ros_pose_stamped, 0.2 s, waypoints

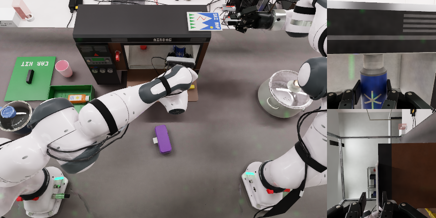R 649 -349 401, -1 100 0, 0 0 -100, 32. L 587 -123 272, 99 -11 -11, -11 -99 1, 45. Camera -57 0 1049, 39 -4 -92, -3 -100 3
right_pose: {position: {x: 0.6490, y: -0.3487, z: 0.4011}, orientation: {x: -0.709, y: -0.005, z: 0.003, w: 0.706}}
right_gripper: {position: 0.0324}
left_pose: {position: {x: 0.5874, y: -0.1229, z: 0.2723}, orientation: {x: 0.743, y: -0.035, z: 0.667, w: 0.041}}
left_gripper: {position: 0.0449}

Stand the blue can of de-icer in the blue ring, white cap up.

right_pose: {position: {x: 0.6489, y: -0.3489, z: 0.4014}, orientation: {x: -0.708, y: -0.004, z: 0.003, w: 0.706}}
right_gripper: {position: 0.0321}
left_pose: {position: {x: 0.6212, y: -0.1345, z: 0.2679}, orientation: {x: 0.738, y: -0.043, z: 0.673, w: 0.038}}
left_gripper: {position: 0.0262}
